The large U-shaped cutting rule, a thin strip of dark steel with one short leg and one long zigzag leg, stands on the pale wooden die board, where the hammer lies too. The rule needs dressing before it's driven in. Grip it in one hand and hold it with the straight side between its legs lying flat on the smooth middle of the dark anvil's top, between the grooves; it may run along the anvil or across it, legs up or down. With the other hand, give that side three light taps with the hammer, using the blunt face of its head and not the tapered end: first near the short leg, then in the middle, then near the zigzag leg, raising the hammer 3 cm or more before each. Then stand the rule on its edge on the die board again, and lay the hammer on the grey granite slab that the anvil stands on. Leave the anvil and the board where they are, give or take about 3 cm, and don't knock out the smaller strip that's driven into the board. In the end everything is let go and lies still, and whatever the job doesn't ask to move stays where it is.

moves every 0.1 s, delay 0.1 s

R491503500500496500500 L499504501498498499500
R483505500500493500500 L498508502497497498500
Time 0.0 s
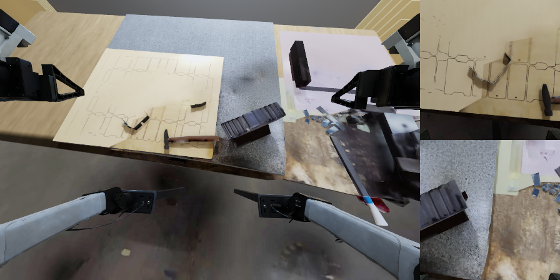C571 R587562299501590544600499498092 L410560303503589546600498497092

R463511499501485501493 L496516505494494496492
R447512499503478501493 L494523506491490494492
R434514497504473501493 L491533509487486492490
R429516497504471502500 L489539511484482490493
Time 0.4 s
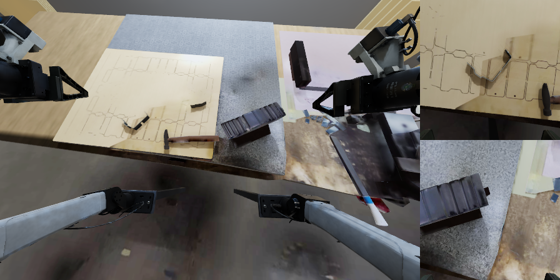C571 R572567299492590543598499520084 L409567305504592538600494504082

R427519496503470503500 L488543512482479490492
R427520496502470503500 L488545512482477489495
R427521495502470503495 L488545511482476490493
R427521495502470503495 L487544512482476491495
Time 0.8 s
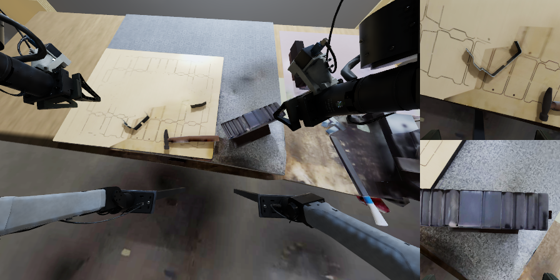C571 R548574298476588541586499552080 L406581309508598519596487525073

R427525495500470503495 L488544512482476491493
R426528495499470503500 L488543513481476492495
R427530494499470503500 L489539513482476493493
R427530493500469503500 L489535515484476494495
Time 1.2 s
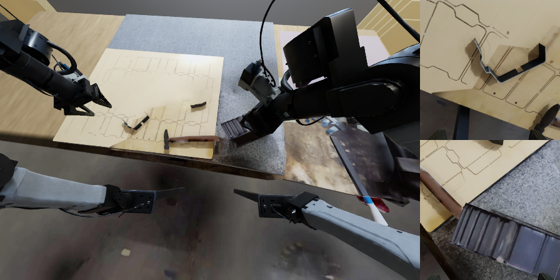C571 R524582298462587532564499576076 L402598313514599498587489548064

R428531492500469503495 L489531514485477496491
R428532492500468503495 L489528514486478496493
R429533491500468503495 L491523512489481497493
R428531492501468504500 L492518511491484498500
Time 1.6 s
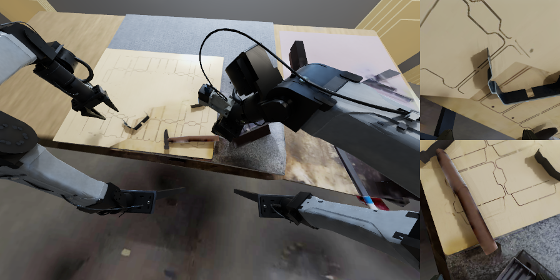C571 R501596297454587518537501593070 L399609316520597483575496566054

R429527495502470506495 L494511509494488499495
R430525496503471507500 L495507508497490499500
R441526496503475507495 L496502505499493499500
R451527496502479507500 L496499504500495499500
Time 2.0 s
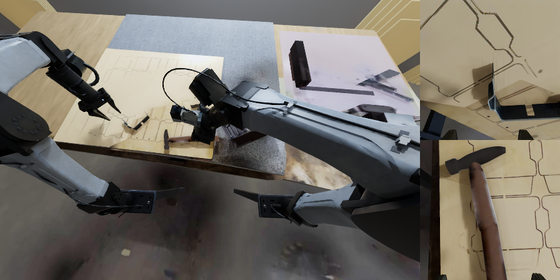C571 R481609296449586504510501600064 L398613317522595479570500572049

R466519497501485506500 L497498504500496500500
R475511498501489505500 L497499504500496500500
R481499499502493505500 L497500504500497499500
R483492500502495506500 L497500503
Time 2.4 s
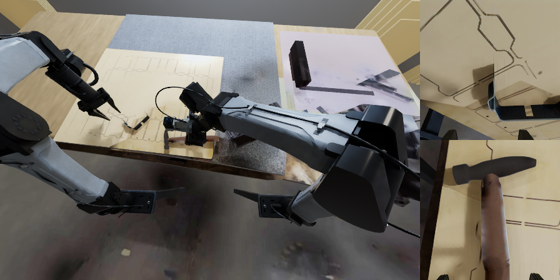C571 R476618295448586498499501600063 L398613318522595479569500573049

R485490500501496505500 L498500502
R486491500501497505500
R487492500501497504500
R488493499500498504500
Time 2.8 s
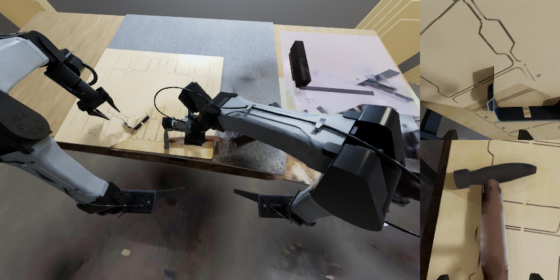C571 R475617295447585498497500600063 L398613318523595480567499574049

R490494499500498503500
R494497499
R497499500
hold
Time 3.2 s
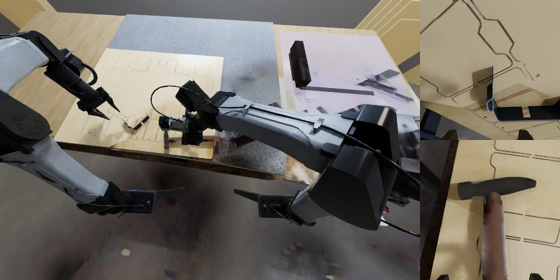C571 R473615295445583497496500600063 L398613318523595480567499574049

hold
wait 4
R499505501 L500505501
R499510502 L501511501500499500500
R499522502 L501523502
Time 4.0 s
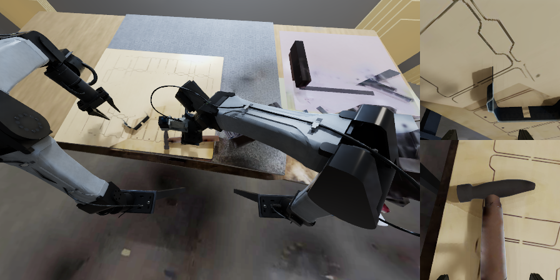C571 R471616296444583498496499600063 L397613319523595480567499574049

R501531501 L503534500499498500500
R504538498498500498500 L505539496497498499500
R509542494497499496500 L506537493496498499500
R511535492496500495500 L506527494497499499500
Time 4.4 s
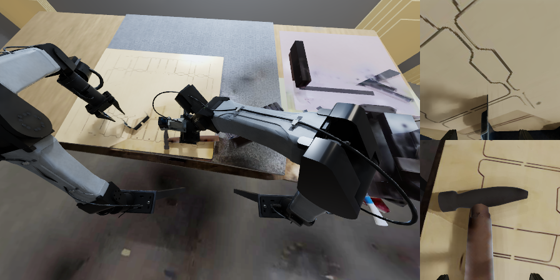C571 R469622298441581500495496600063 L397623321523596482566498575049

R511527492496500496500 L505519494
R510518493497500497500 L505511494
R510515493497500497500 L505508494
R510514493497500496500 L505507495
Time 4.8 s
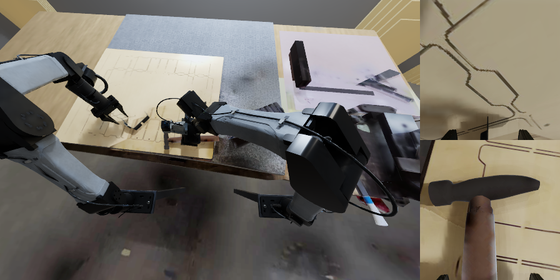C571 R469626298442581499495497600063 L397626320523595481565499576049

R510514493497500496500 L505506495
R510514493497500496500 L504506495
R509512494497500497489 L504504496498501500490
R506507497498500498489 L503502499499501500490
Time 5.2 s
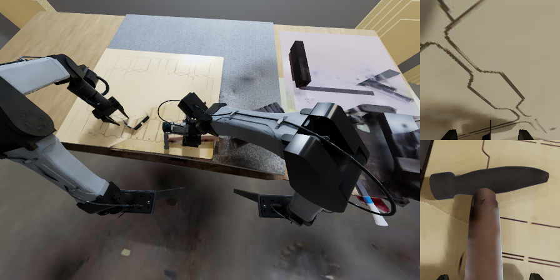C571 R470628296444582498494499600055 L398628319524595480565499576042

R504502499499501499482 L502501499500500500479
R503501500500501499486 L501501499500500500483
R503500501500501499460 L501500499500500500470
R504500502501501499460 L501499501500501500477
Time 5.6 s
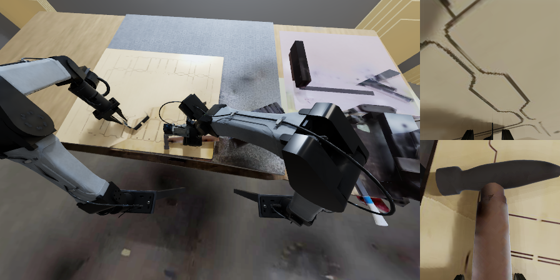C571 R470629295443582496494501600028 L398628319524595480565500576007

R503500502501501498473 L501499501500501500494
R503500502501501498473
R503500502501501499473 L500499502
R503499503 L500499502
R503500501 L500499502
R502499500 L499499502
L499499502
L499499502
L499499502
L499499502
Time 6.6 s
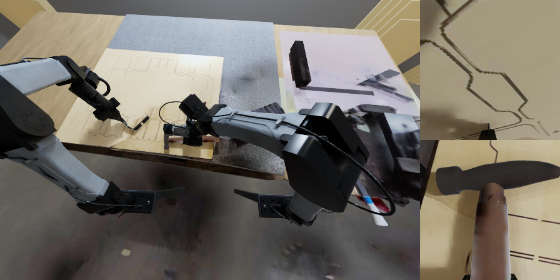C571 R471629295443582496494500600028 L398628319524595480565500576002

hold
hold
hold
hold
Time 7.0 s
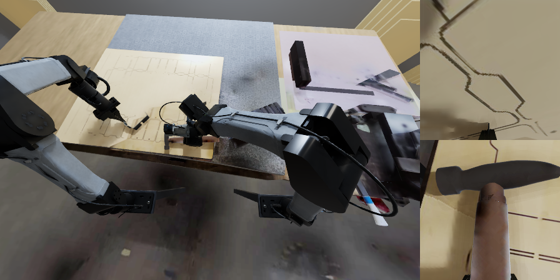C571 R471629295443582496494500600028 L398628319524595480565499576002

hold
R499494501
R499488500
R497473500 L503492500501501500500
R494460501 L505485499502501500500
R487444504502500504490 L520470500507507501500
R480430507504499508490 L532456501513512502500
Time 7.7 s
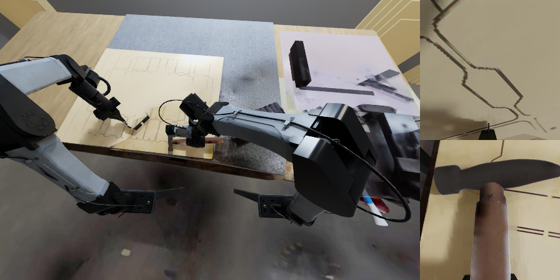C571 R477626293455589493496506600028 L401625320523595481568498573002

R475415509506499513490 L551446501521519503500
R473405508508498517490 L562446498525523502500
R484401507510498521490 L569455496526526501500
R497402507512498523490 L571462493524527500500
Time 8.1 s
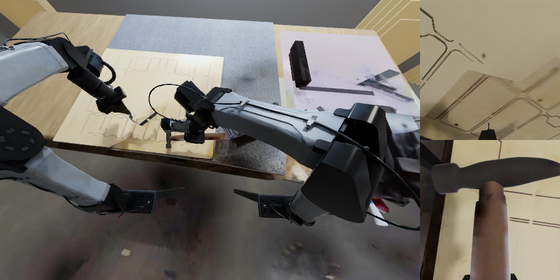C571 R476614293453588495496504600028 L419610322516599500584486553002

R518403510517498526490 L572467491524527499500
R540409514522499527490 L571468491524528499500
R560429520526501524490 L571469490525528499500
R575450527530504518490 L570470491525528499500
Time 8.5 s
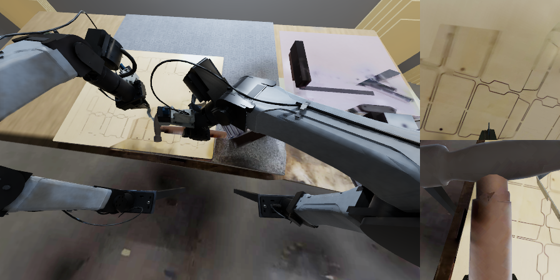C571 R483584290424565504492485599028 L450598322523594525596473511002

R584472534533508511490 L568472490525527498500
R500500500500500500490 L500500500500500500500
R500500500500500500490 L500500500500500500500
R469487488497494505490 L495500506
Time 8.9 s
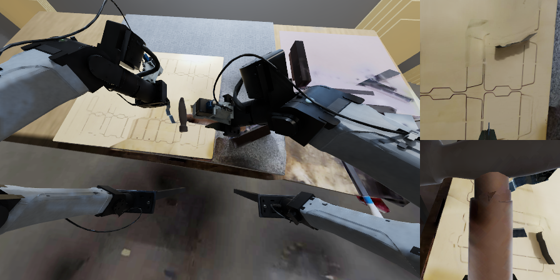C571 R493587292427567513496477597028 L458596322526592530596473497002

R481475493500496510490 L509492504505501498500
R485474498501497510490 L503494500
R485475498501497510490 L501494501
R486475497501496509490 L500494501502499498500
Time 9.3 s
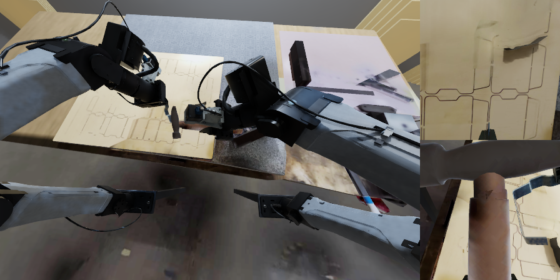C571 R492587292426567513497478597028 L460596322527591531596473495002

R486476497501496509490 L500494501
R486476497501496509490 L500494501
R487477497501496509490 L500495500
R490480497501496507490 L500495500
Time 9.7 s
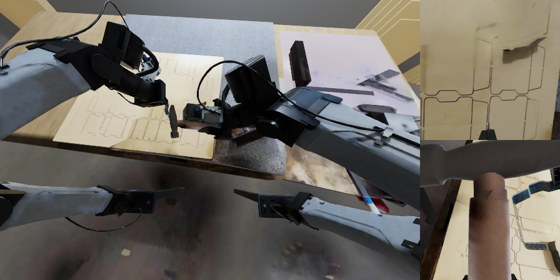C571 R490585292424564512496478597028 L460596322527591532596473495002

R493482499501497505490 L499495499
R495486500502498504490 L499496499
R498493500
hold
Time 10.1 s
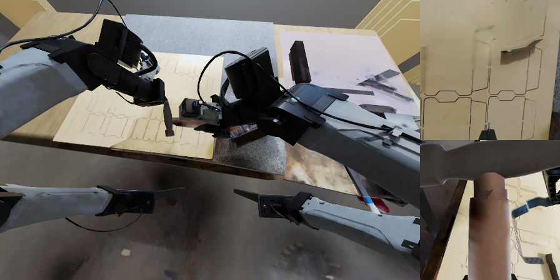C571 R488581292421560510495477597028 L460594322528590533596472495002

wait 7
R502494500
R503487500
R513475504506502502490 L506495499502502500500
R523464508512503504490 L512488499504505500500
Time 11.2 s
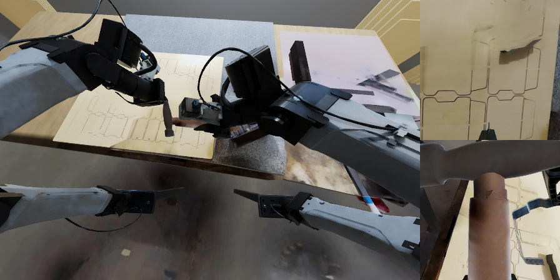C571 R489579291421560511495477597028 L460594322528590533596472495002

R543463514522505506490 L530476499511511498500
R559470520529507507490 L547464499517518496500
R570489521534509504490 L563458499524524495500
R572508518534509499490 L569458499527527495500
